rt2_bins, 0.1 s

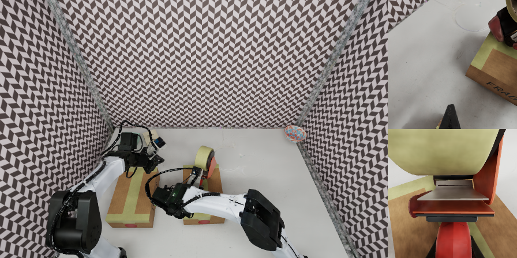R 286 29 121, 75 -33 -58, -38 -92 3, 27. L 391 194 154, 44 -60 -67, -82 -58 -1, 0. Camera -91 28 856, 70 3 -72, 2 -100 -1

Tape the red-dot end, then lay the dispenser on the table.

0 123 128 144 129 131 149 255 128 128 128 128 128 128 253
